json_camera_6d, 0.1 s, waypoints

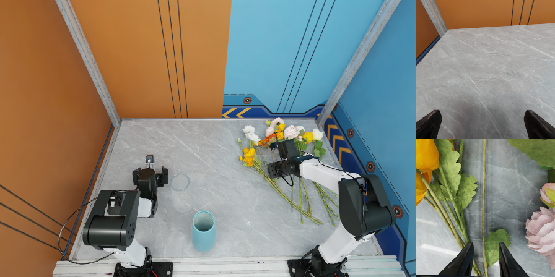R 293 144 971, -11 22 97, 97 -18 15, 31. L -249 136 946, -18 -43 88, 98 -3 19, 94. Camera 880, 1 -64 -77
{"right": {"position": [0.293, 0.144, 0.971], "rotation": [-0.211, -0.958, 0.194, 0.971, -0.184, 0.151], "gripper": 0.031}, "left": {"position": [-0.249, 0.136, 0.946], "rotation": [0.059, -0.902, -0.427, 0.981, -0.026, 0.191], "gripper": 0.094}}

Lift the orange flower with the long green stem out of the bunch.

{"right": {"position": [0.287, 0.136, 0.971], "rotation": [-0.202, -0.963, 0.178, 0.972, -0.175, 0.159], "gripper": 0.030}, "left": {"position": [-0.249, 0.136, 0.946], "rotation": [0.059, -0.902, -0.427, 0.981, -0.026, 0.191], "gripper": 0.094}}
